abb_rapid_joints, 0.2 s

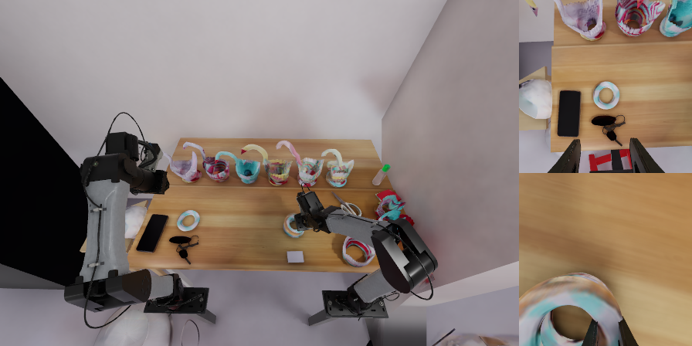R joints 31 90 44 -19 7 14, 299 -155 43, 42 11 -90, 26 -97 0, 17. L joints 12 77 99 -85 7 12, 277 349 319, 46 -2 -89, -3 -100 1, 45. Camera -120 24 881, 63 1 -78, 2 -100 1
T_ROB_R: MoveAbsJ [30.6,90.3,44.3,-19.2,6.8,14.4], vmax, fine, tool0;
T_ROB_R: g_MoveTo 17.4;
T_ROB_L: MoveAbsJ [11.8,77.5,99.0,-84.6,6.6,12.1], vmax, fine, tool0;
T_ROB_L: g_MoveTo 45.4;

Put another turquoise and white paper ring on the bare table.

T_ROB_R: MoveAbsJ [31.5,88.3,46.0,-22.9,7.0,15.4], vmax, fine, tool0;
T_ROB_R: g_MoveTo 13.6;
T_ROB_L: g_MoveTo 45.9;
